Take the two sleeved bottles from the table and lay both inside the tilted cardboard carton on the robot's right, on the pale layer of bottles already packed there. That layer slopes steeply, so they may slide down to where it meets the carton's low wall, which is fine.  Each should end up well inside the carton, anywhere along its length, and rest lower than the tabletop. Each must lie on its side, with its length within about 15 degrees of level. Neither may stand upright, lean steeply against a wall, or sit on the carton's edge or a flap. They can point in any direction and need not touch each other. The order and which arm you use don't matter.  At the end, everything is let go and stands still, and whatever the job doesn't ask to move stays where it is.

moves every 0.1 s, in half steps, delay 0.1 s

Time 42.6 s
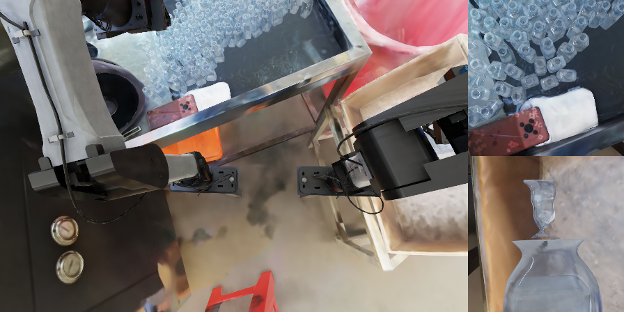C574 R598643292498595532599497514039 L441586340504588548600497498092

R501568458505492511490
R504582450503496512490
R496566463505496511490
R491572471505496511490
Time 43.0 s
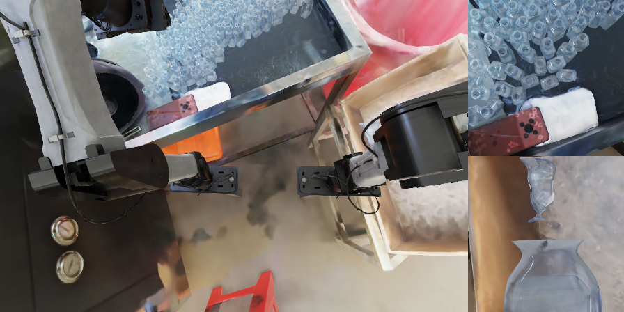C574 R601651285496595532599498516039 L441586340504588548600497498092

R493582475505496509490
R489598475505498513490
R480578482505498513490
R475578487505500513490
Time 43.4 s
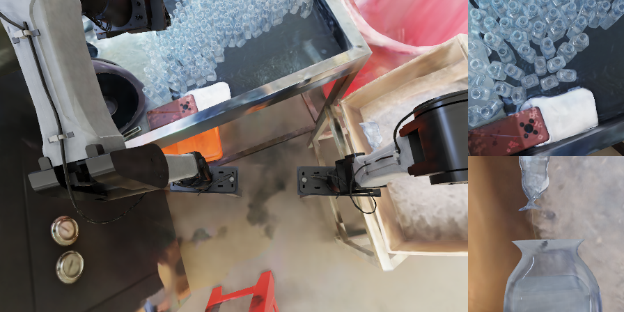C574 R604662281496595532598498518039 L441586340504588548600497498092

R477586489505500511490
R473602489505502513490
R467582492504502515490
R464578496504502515490
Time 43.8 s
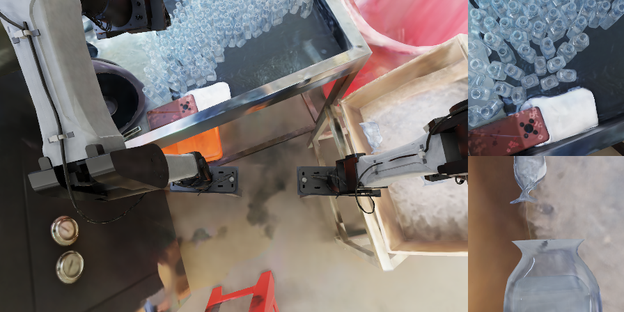C574 R605675279497595532598497519039 L441586340504588548600497498092

R468584498505502511490
R464600498505502513490
R456580499504504517490
R458578499504504517490
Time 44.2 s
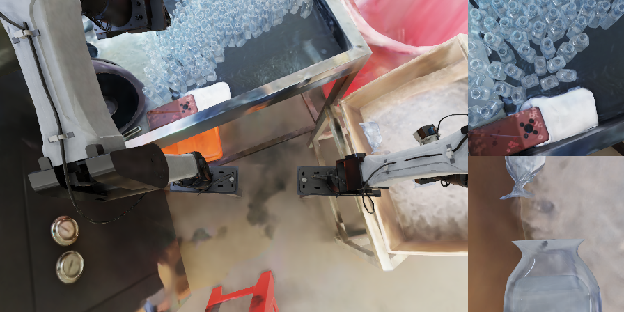C574 R606687279496595532598497519039 L441586340504588548600497498092

R464582500505504513490
R460592499505504513490
R458574499504504515490
R460564499505504513490
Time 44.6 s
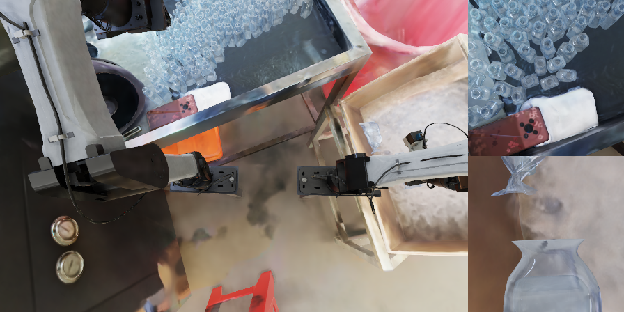C574 R605699279496595532598498519039 L441586340504588548600497498092

R468556498505504511490
R470554499505504511490
R476546499505504509490
R482538500505504507490
